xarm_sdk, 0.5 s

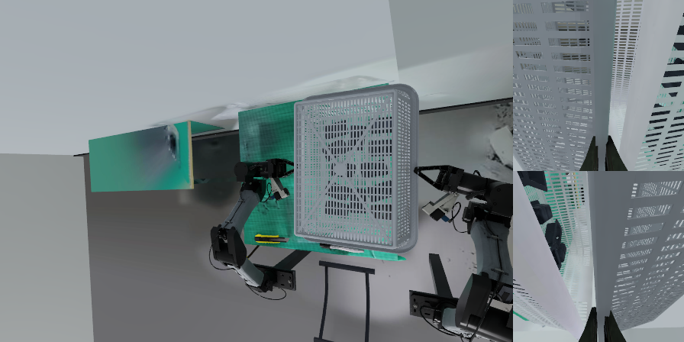R 448 -238 166, 33 94 1, 1 -1 100, 8. L 467 120 156, 2 -100 0, -1 0 -100, 8. Camera 469 -217 1038, -1 49 -87, -3 -87 -49
right.set_servo_cartesian([448.1, -237.8, 165.9, 89.7, -0.8, 160.8])
right.set_gripper_position(74)
left.set_servo_cartesian([467.2, 119.9, 156.3, -90.0, -0.8, -178.8])
left.set_gripper_position(72)

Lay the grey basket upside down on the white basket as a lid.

right.set_servo_cartesian([449.5, -235.4, 161.1, 89.7, -0.7, 160.8])
right.set_gripper_position(15)
left.set_servo_cartesian([466.4, 121.3, 160.1, -90.1, -0.6, -180.6])
left.set_gripper_position(210)
